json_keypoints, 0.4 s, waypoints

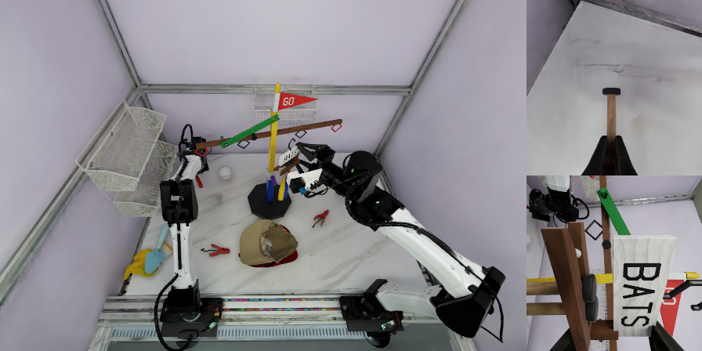R 326 -39 429, 72 69 -2, 7 -5 100, 57. L 585 396 60, 44 39 -81, 46 -87 -17, 8. Camera -130 74 885, 64 -2 -77, -1 -100 1
{"right": {"points": [238.9, -121.8, 431.2, 322.8, -37.0, 390.4, 328.3, -40.6, 467.5]}, "left": {"points": [532.6, 349.1, 157.0, 591.6, 383.5, 57.3, 578.9, 407.9, 62.1]}}

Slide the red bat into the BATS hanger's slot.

{"right": {"points": [238.9, -122.5, 431.0, 323.3, -38.1, 395.5, 327.9, -41.1, 462.1]}, "left": {"points": [532.0, 347.9, 158.1, 590.1, 385.7, 59.7, 581.1, 403.3, 63.1]}}
